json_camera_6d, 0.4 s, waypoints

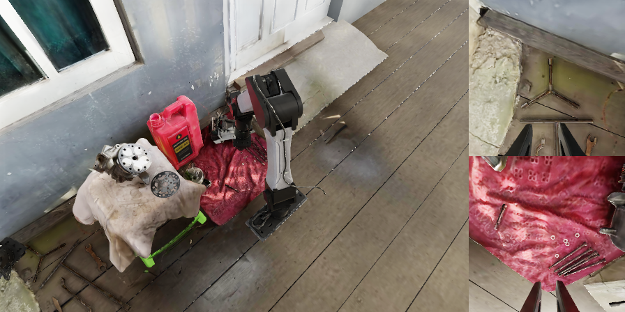R 24 -38 1016, -5 51 86, -2 -86 51, 17. L -703 316 801, -44 26 86, 46 -76 46, 29. Camera 1014, -1 -52 -85
{"right": {"position": [0.024, -0.038, 1.016], "rotation": [-0.998, -0.006, -0.056, -0.023, -0.860, 0.510], "gripper": 0.017}, "left": {"position": [-0.703, 0.316, 0.801], "rotation": [-0.772, -0.598, -0.216, 0.460, -0.759, 0.460], "gripper": 0.029}}

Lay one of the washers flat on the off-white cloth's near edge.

{"right": {"position": [0.038, -0.005, 1.082], "rotation": [-0.982, 0.176, -0.069, -0.187, -0.842, 0.506], "gripper": 0.016}, "left": {"position": [-0.688, 0.314, 0.791], "rotation": [-0.774, -0.605, -0.187, 0.475, -0.749, 0.461], "gripper": 0.030}}
